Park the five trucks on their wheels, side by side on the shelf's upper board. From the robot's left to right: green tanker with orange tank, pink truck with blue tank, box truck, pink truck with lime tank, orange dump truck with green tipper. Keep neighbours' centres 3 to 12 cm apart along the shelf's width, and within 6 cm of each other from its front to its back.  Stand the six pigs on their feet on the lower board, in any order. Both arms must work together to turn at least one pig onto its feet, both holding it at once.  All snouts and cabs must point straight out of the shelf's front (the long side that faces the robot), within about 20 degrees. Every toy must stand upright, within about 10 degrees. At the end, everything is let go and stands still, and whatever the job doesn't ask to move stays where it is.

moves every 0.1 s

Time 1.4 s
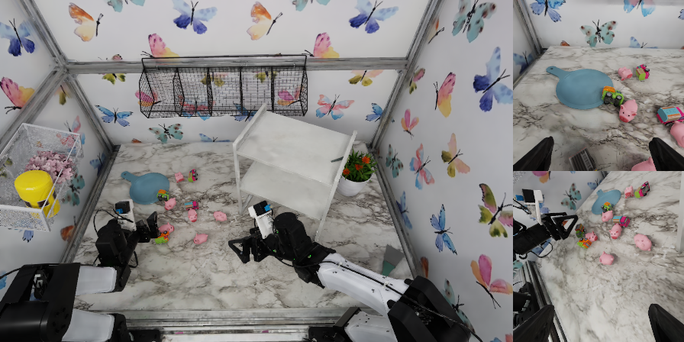C550 R494682339420545540560550563089 L410695366496532595600498504089

L507502510496500499495
L514504520492500498495
L521505532489500498494
L522506537487498497494
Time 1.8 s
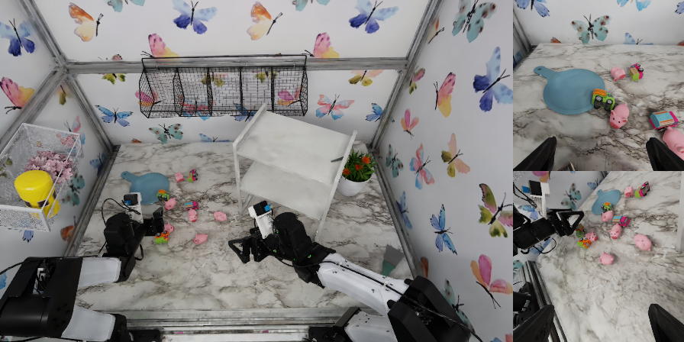C550 R494682339420545540560550563089 L415695373499537593600498502082

L518511532485497497494
L517514531483497496494
L517515531482497496494
L518515531483497496494
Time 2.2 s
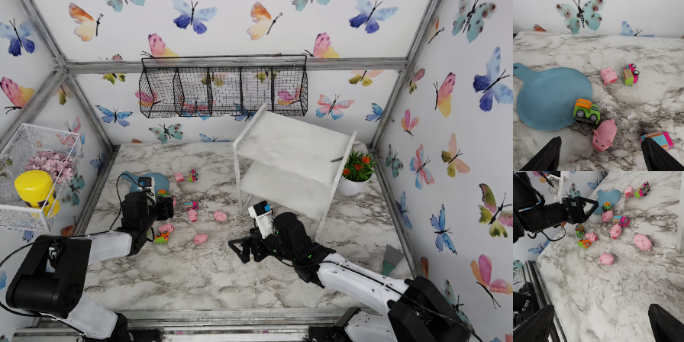C550 R494682339420545540560550563089 L422697385501549587600495503073

L520516530482497497494
L520517529481497497494
L519515528482497497494
L520515528482497497494
